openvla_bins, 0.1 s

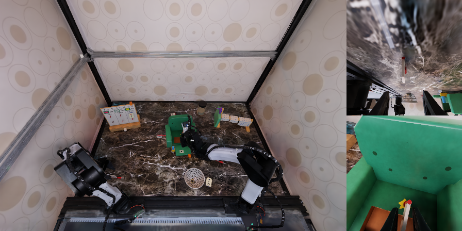R 67 117 924, -30 -30 91, 94 -28 21, 19. L -340 315 801, 51 59 62, 11 -77 63, 48. Camera 884, 1 -64 -77

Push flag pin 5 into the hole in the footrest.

128 128 128 128 128 128 55 128 128 128 128 128 128 129
